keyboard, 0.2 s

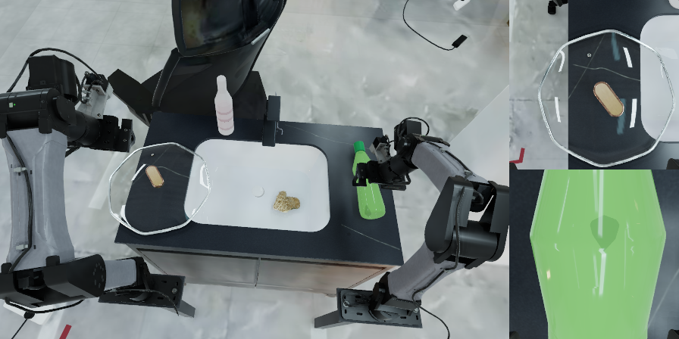R 363 811 414, -17 98 13, 98 18 -1, 92. L -307 560 393, 3 89 45, 100 0 -7, 92. Camera 864, 2 87 49, 100 -2 0

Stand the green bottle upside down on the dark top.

R> a2 f11 w2
